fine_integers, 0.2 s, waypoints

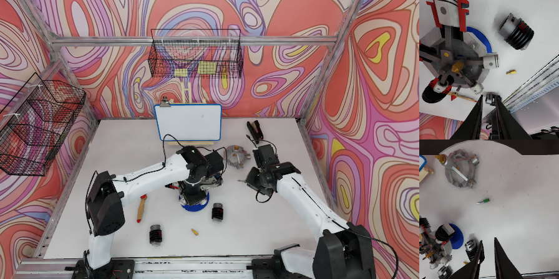R 270 -233 127, 35 11 -93, -45 -85 -27, 16. L 209 11 132, -2 11 -99, -87 -49 -4, 19. Camera -124 -58 881, 64 0 -77, -1 -100 0
26972,-23295,12692,-28095,7456,-4723,1568,20950,1076,13181,-26354,15405,1154,1913

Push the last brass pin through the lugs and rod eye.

26972,-23290,12694,-28082,7444,-4726,1532,19479,859,12195,-23796,18125,1502,1887
